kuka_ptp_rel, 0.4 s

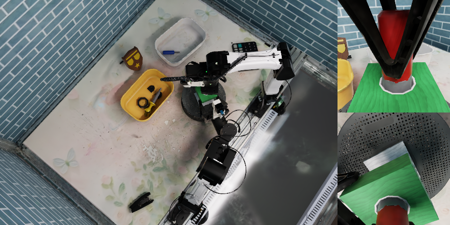R joints 42 96 93 -87 0 8, 220 -109 185, -2 -1 -100, 56 -83 0, 26. L joints -80 115 38 78 -52 0, 196 -92 137, 87 -49 1, -49 -87 1, 72. Camera 72 344 1417, 17 -21 -96, -79 -62 0

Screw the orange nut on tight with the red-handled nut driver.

R: PTP_REL {A1 0.03, A2 -0.30, A3 -0.38, A4 0.41, A5 -0.11, A6 44.74}
R: GRIP(0.0)
L: GRIP(31.0)
